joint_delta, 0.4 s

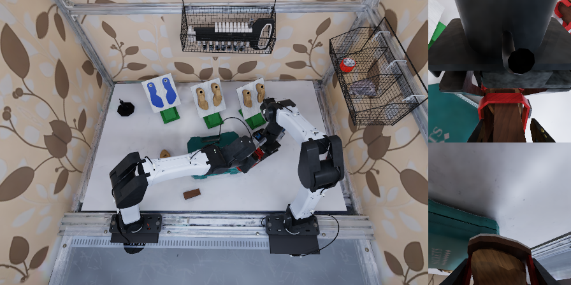R joints 14 104 78 -75 -19 64, 268 -181 111, -24 28 -93, -78 -62 1, 61. L joints -66 107 81 -20 -10 -11, 237 -147 159, 43 -55 -72, -78 -62 1, 46. Camera -122 -27 947, 47 3 -88, 1 -100 -2

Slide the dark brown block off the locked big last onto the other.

R499498498508508501460 L500495495499501500454
